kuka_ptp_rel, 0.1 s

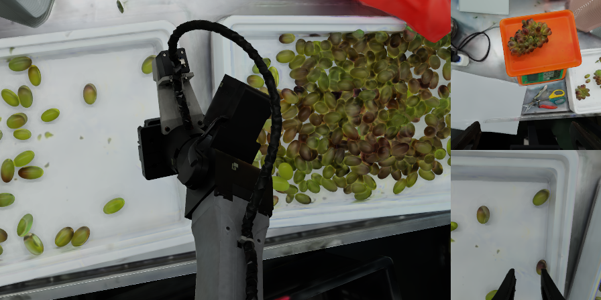R joints -25 112 72 -36 -6 -33, 371 -364 92, 26 0 -97, 14 -99 4, 29. L joints 13 78 99 -84 7 11, 275 254 385, 47 -1 -88, 0 -100 2, 93. Camera 377 -51 1054, -4 -38 -92, -4 -92 39

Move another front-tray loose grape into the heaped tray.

R: PTP_REL {A1 1.75, A2 -0.45, A3 -2.16, A4 2.61, A5 0.05, A6 2.12}
R: GRIP(29.6)
